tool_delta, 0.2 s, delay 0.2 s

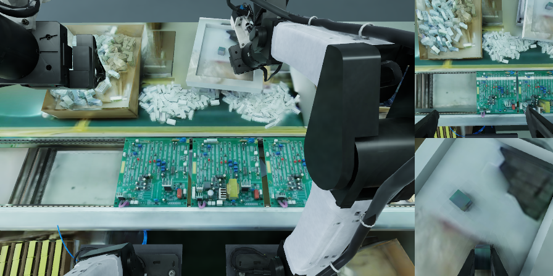R 85 464 454, -22 80 55, 93 1 36, 15. L -203 248 222, 1 88 47, 100 0 -1, 92. Camera 556, 0 90 43, 100 0 0

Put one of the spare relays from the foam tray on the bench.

R533488431497514497485 L520529533498502502491
